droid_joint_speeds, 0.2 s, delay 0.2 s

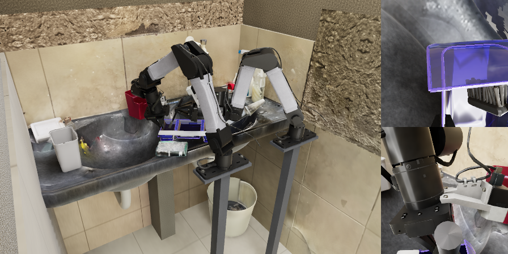R joints 51 121 42 78 -1 -1, 314 204 118, 62 78 -1, 78 -62 0, 8. L joints 19 113 79 -56 16 57, 352 267 39, 7 -26 -96, -62 -77 16, 2. Camera -682 735 663, 75 -45 -49, -51 -86 0

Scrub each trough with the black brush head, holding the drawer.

[0.25, 0.06, -0.05, 0.12, 0.00, -0.02, 1.00, 0.00, 0.00, 0.00, 0.00, 0.00, 0.00, 1.00]
